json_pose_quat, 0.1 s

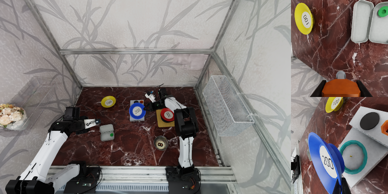R 416 -72 107, 5 83 -55, 57 -48 -67, 3. L 258 303 164, 49 1 -87, -85 -21 -48, 44. Camera -107 -85 905, 63 1 -78, 1 -100 -1
{"right": {"position": [0.416, -0.072, 0.107], "rotation": [0.444, -0.844, -0.252, -0.163], "gripper": 0.003}, "left": {"position": [0.258, 0.303, 0.164], "rotation": [0.162, -0.754, 0.607, -0.195], "gripper": 0.044}}

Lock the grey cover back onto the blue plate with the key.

{"right": {"position": [0.419, -0.066, 0.101], "rotation": [0.438, -0.880, -0.166, -0.075], "gripper": 0.000}, "left": {"gripper": 0.000}}
